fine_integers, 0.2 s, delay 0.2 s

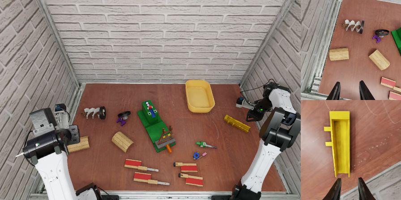R 414 -489 78, 8 11 -99, 78 -62 -1, 29. L 207 380 282, 60 12 -79, 19 -98 0, 28. Camera -131 70 901, 63 0 -77, 0 -100 0
41357,-48927,7847,-27662,-13389,-1794,2931,20745,37982,28186,-28995,-2852,-9918,2837

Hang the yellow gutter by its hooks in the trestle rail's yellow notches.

41693,-48117,5418,-27686,-13399,-1822,2696,20748,38003,28247,-28982,-2857,-9943,2775
